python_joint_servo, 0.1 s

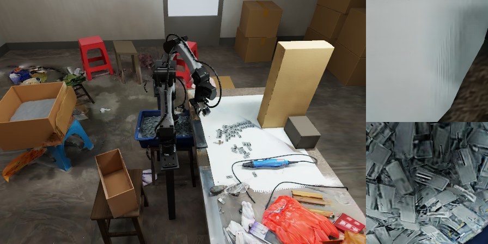R joints 82 111 49 -27 0 53, 37 -27 184, 0 1 -100, 49 -87 -1, 51. L joints -56 121 84 -54 2 18, 210 -9 251, -5 0 -100, -96 -29 5, 11. Camera -40 -1077 1091, 11 76 -64, 99 -15 0
right.servo_j([1.438, 1.944, 0.856, -0.474, -0.005, 0.922])
right.gripper.move(0.051)
left.servo_j([-0.974, 2.116, 1.463, -0.942, 0.037, 0.307])
left.gripper.move(0.011)

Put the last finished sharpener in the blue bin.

right.servo_j([1.441, 1.891, 0.839, -0.517, -0.005, 0.977])
right.gripper.move(0.052)
left.servo_j([-0.971, 2.031, 1.442, -1.009, 0.035, 0.315])
left.gripper.move(0.000)
